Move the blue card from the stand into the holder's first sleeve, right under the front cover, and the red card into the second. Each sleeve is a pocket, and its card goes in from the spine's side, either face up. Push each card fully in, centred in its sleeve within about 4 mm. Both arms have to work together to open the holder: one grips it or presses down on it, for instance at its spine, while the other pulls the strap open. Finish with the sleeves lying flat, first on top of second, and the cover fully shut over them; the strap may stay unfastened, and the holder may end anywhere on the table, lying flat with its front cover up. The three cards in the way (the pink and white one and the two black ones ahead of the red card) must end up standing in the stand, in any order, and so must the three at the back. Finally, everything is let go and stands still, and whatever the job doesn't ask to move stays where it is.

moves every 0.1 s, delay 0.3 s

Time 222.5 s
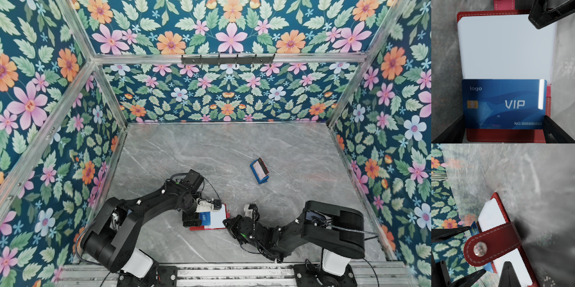C552 R502726327436556553543583465000 L477724334525597505504504400085

R510516494497499493500 L499505497498498502500
R510516494497499493500 L499505497
R510516494497499493500 L499503498
R510516494497499493500 L499502498
R510516494497499493500 L499502498
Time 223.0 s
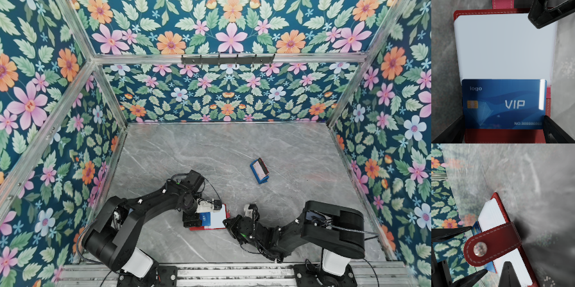C552 R502726327436556553543583465000 L477725333525597504504503400085

R510516494497499493500 L499502498
R510516494497499493500 L498502498
R510516494497499493500 L498502499
R510516494497499493500 L498502499
R510516494497499493500 L498502499
R510516494497499493500 L498501499
